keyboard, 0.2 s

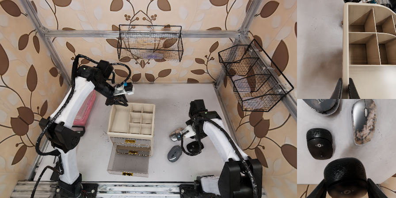R 243 764 397, 10 96 28, -43 -21 88, 64. L -118 605 464, 63 77 -6, -9 0 -100, 9. Camera 883, -1 78 63, 100 1 0

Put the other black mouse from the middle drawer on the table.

R> d18 f7 w21 e4 x6 L> x6
